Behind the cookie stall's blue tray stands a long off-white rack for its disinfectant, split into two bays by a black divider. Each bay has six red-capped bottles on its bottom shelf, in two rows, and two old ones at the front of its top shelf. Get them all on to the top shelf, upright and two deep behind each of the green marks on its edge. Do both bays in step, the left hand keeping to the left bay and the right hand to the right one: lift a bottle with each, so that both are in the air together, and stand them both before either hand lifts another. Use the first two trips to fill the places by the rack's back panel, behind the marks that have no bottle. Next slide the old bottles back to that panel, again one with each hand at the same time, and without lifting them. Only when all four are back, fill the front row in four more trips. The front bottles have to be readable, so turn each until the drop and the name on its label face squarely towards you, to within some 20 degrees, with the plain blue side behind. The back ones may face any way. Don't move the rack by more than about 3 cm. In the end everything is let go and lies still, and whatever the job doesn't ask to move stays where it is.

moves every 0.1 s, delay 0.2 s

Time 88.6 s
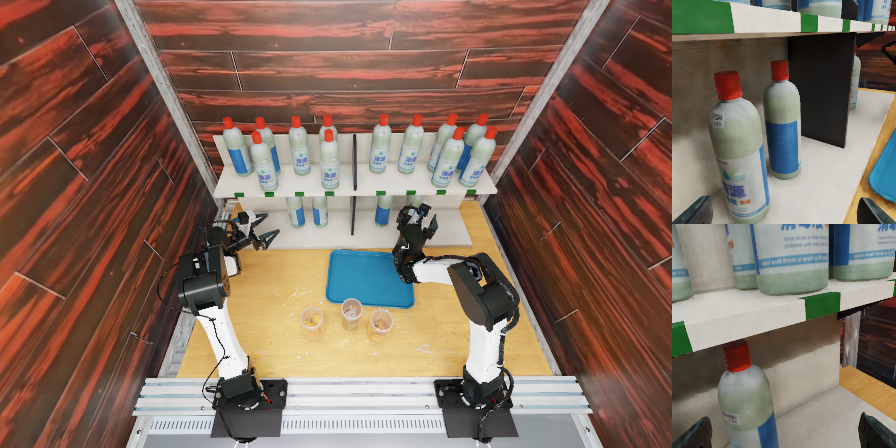C551 R574676406548493587587509452081 L445687404583496555556508417081

R492567522486496492500 L508554528487505496500
R492574521484495491500 L508556529484505496500
R492567518485496492500 L507547526484504496500
R492557516486496493500 L505539524485503497500
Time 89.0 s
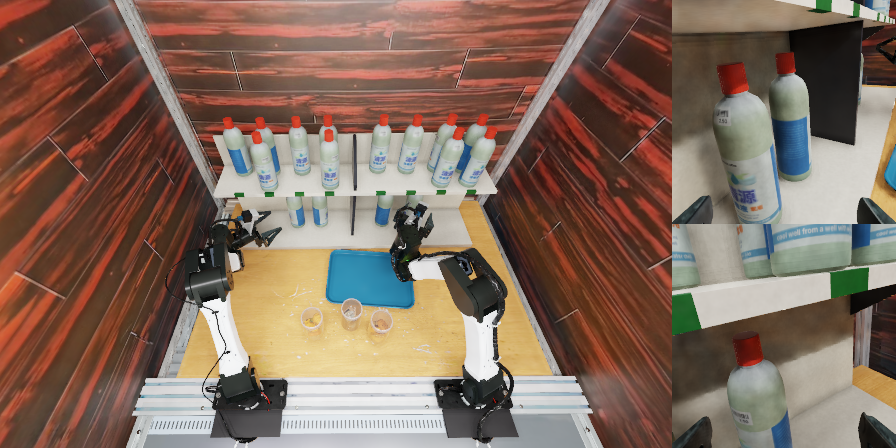C551 R572683412546492588588511455081 L446693412585495552552512415081

R493550512486496493500 L504537519485502497500
R495550510486497493500 L504538516483502497500
R496551508485497492500 L504539513482502496500
R496553507484498492500 L504538512482502496500
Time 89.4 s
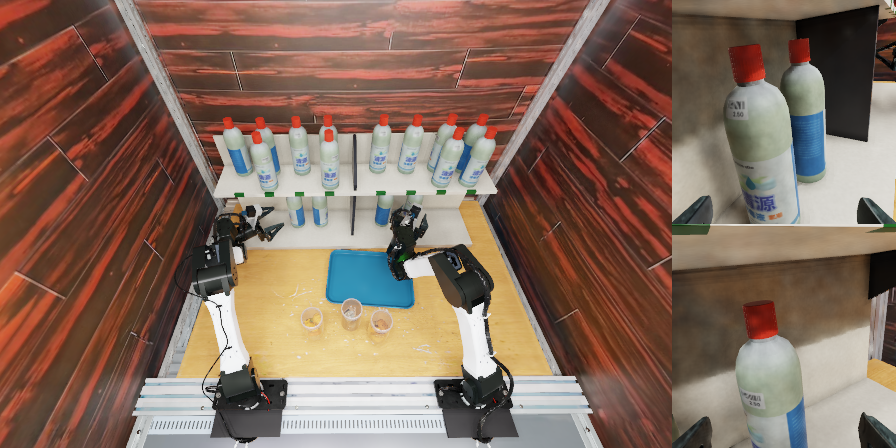C551 R570687416544490589589512457081 L446694419587495550550514415081

R496553506484498492500 L504537510483502496500
R497551506484498492500 L504537509483502496500
R497549504484498492500 L504536507483501497500
R497549504484498492500 L503536507483501497500
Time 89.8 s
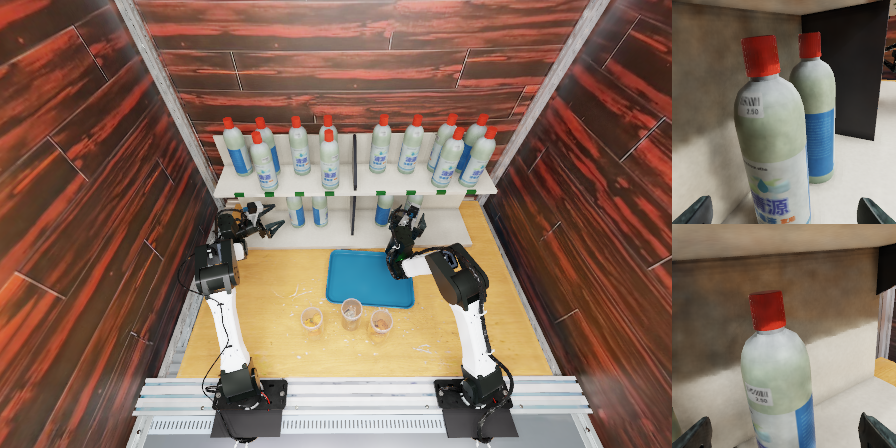C551 R569689418544490589590512458081 L446695423587496549549513414081

R497550504484498492500 L503536507484501497500
R497550504484498492500 L502535506484501496500
R498550502483498492500 L503537504484501496500
R499548501483498492500 L504537501483501496500
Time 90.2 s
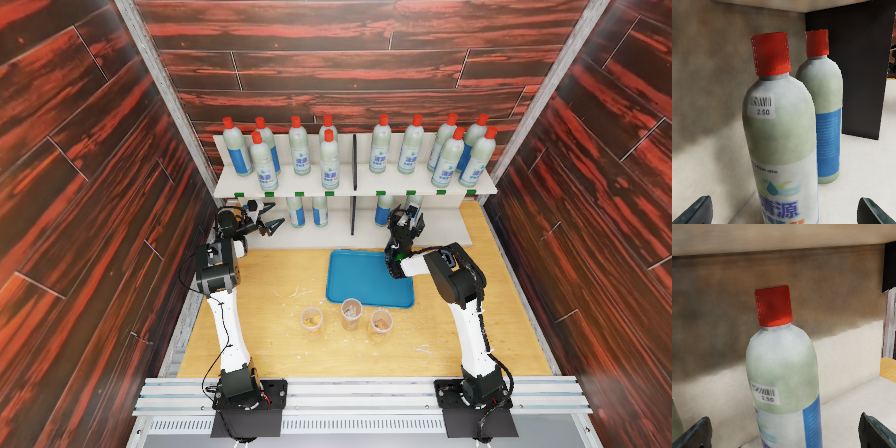C551 R568690419543490590590512458081 L446695425587497549549513414081

R499546500484499492500 L504535501483501496500
R499547500484499492500 L504534500484500496500
R499547500484499492500 L504533500485500496500
R499543500484499493500 L503530500486500497500
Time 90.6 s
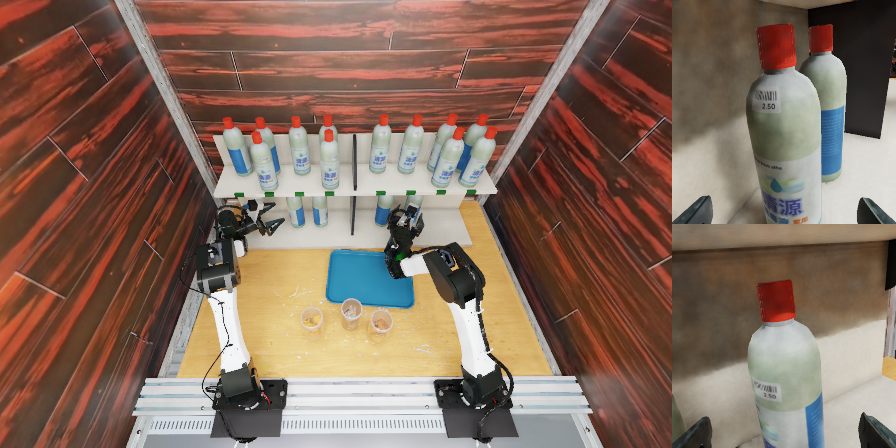C551 R568692420542490590590512459081 L446696425587497549549511413081

R500532499487499494500 L502525499488500497500
R501521498490499495500 L500516499491500498500
R501515498493500496500 L500509499494500498500
R501511498495500497500 L500506499496500499500
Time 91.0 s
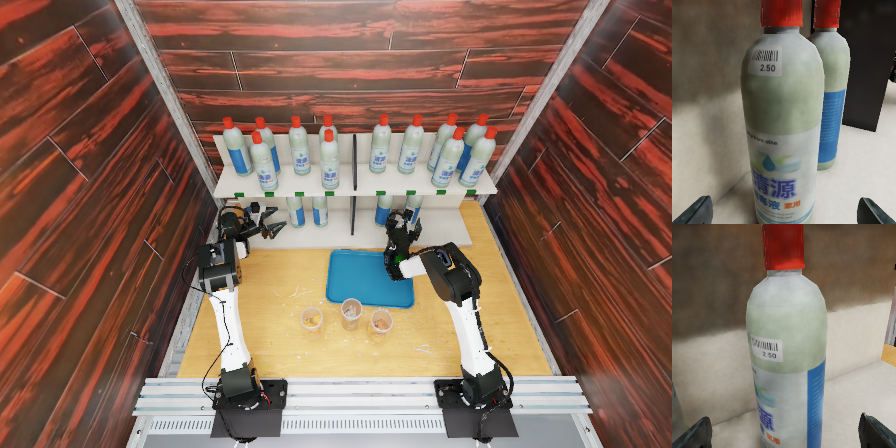C551 R568699420541497591591504459081 L447703425588500548548502412081

R501505499 L500504499
R501503499 L500502499
hold
hold
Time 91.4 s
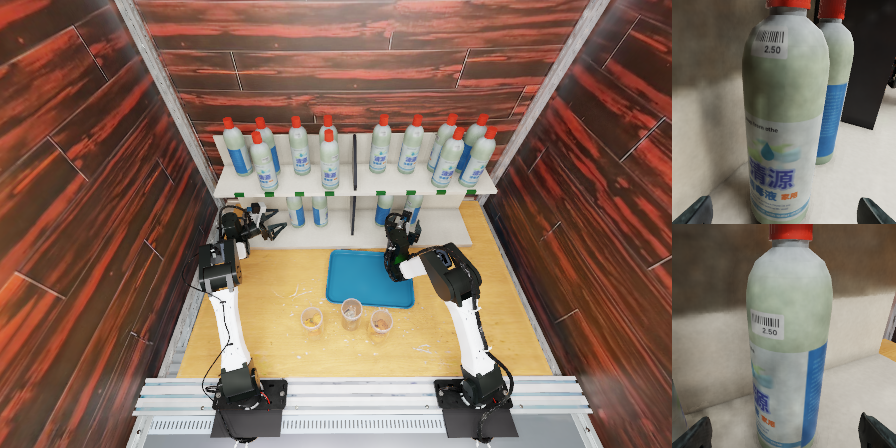C551 R568702419541500591591499459081 L447704425588501548548498412081

L499498501
L499498501
L499498501
L500498501
L500498501
L500498501
L500498500
L500498500
L500498501
L500498500
hold
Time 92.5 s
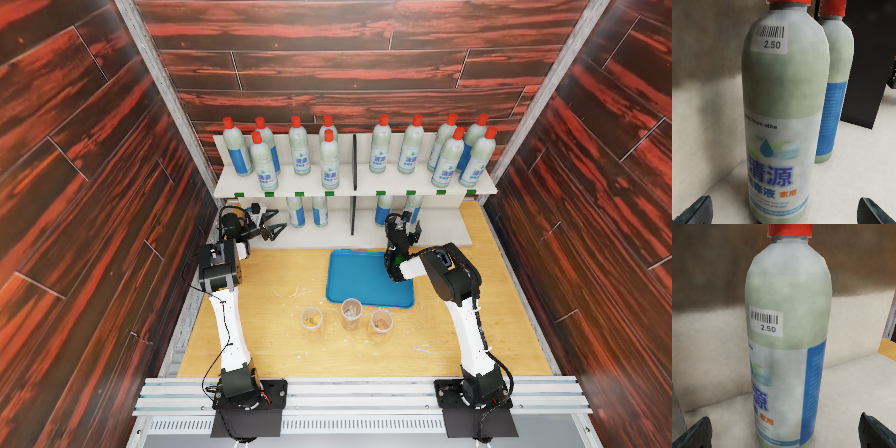C551 R568702419541500591591499459081 L447705425588501548548498412081

hold
R505501507 L508500505
R511503514500499500500 L516501509
R516504526500498501500 L527502516
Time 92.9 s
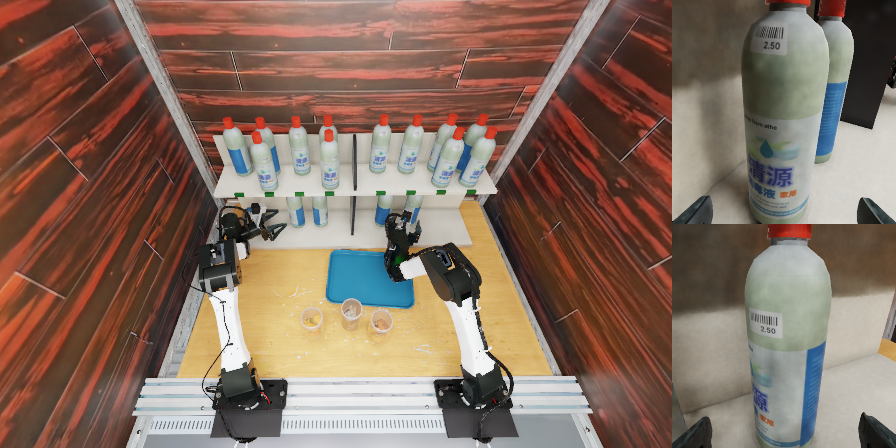C551 R568702419541500591591500459081 L447705425588501548548498412081

R518500537501497501500 L533505521
R512496537501496501500 L530506520
R507496532500496500500 L523506517
R502498524499497500500 L514505514497498500500
